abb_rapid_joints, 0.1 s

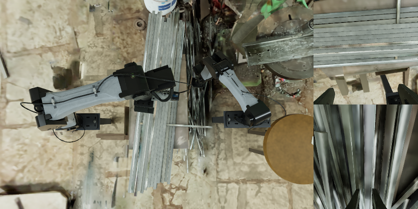R joints 25 202 104 11 -8 26, 261 -253 36, -2 14 -99, -1 -99 -13, 19. L joints -74 108 105 -83 2 24, 95 47 684, -1 -7 -100, -99 15 0, 90. Camera -2 2 1363, 9 2 -100, -2 -100 -2
T_ROB_R: MoveAbsJ [25.2,202.0,104.0,10.5,-7.6,25.9], vmax, fine, tool0;
T_ROB_R: g_MoveTo 19.4;
T_ROB_L: MoveAbsJ [-73.9,107.7,104.6,-82.8,1.7,24.2], vmax, fine, tool0;
T_ROB_L: g_MoveTo 90.2;

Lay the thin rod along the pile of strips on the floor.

T_ROB_R: MoveAbsJ [25.5,194.4,95.1,12.5,-6.9,26.4], vmax, fine, tool0;
T_ROB_R: g_MoveTo 20.4;
T_ROB_L: g_MoveTo 90.8;
